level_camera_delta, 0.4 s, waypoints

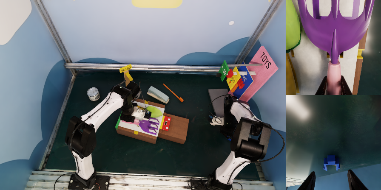R 477 919 357, 30 93 -23, 61 0 79, 51. L -67 837 409, 17 98 -4, -26 0 -96, 22. Camera 963, -1 83 56, 100 1 0

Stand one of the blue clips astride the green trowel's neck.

R498521500501499500501 L501518497497501500488
